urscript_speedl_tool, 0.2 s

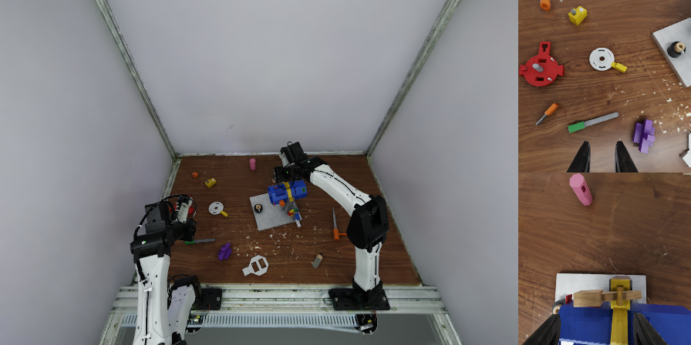R 87 726 580, -30 82 49, 95 19 25, 64. L -263 699 341, 13 78 61, 98 -2 -19, 23. Camera 910, -1 77 64, 100 2 0

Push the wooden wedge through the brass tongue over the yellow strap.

speedl(in_tool([-0.005, -0.002, -0.001, 0.00, 0.00, 0.00]), a=5) # right
rq_move(81) # right
speedl(in_tool([0.000, 0.000, 0.000, 0.00, 0.00, 0.00]), a=5) # left
rq_move(195) # left
